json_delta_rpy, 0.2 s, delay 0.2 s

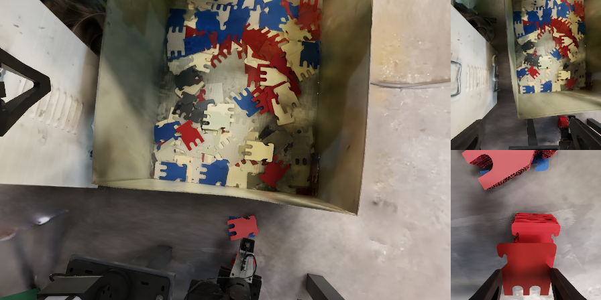R -7 -6 72, 1 2 -100, -7 -100 -2, 53. L 278 259 591, 45 -2 -89, 0 -100 3, 92. Camera 207 4 803, 16 11 -98, 16 -98 -8

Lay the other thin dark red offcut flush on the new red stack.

{"right": {"position": {"x": 0.2, "y": 0.4, "z": 0.1}, "grip": 0.53}}
